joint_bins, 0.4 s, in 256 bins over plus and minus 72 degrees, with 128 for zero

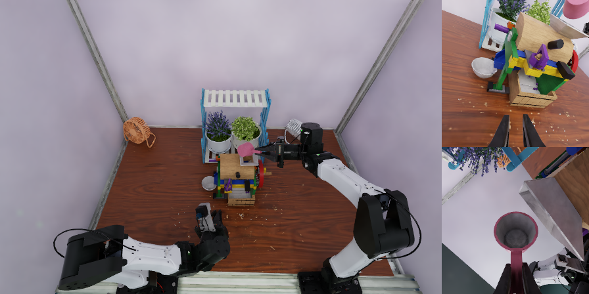R joints 10 94 67 2 -67 103, 375 -76 260, 18 97 -17, -62 -3 -79, 12. L joints -77 75 19 24 -61 -52, 202 72 119, 94 -22 -27, -10 -92 37, 16. Camera -115 58 882, 64 0 -77, 0 -100 0

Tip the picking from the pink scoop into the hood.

128 129 129 127 127 127 0 128 128 128 128 128 128 41
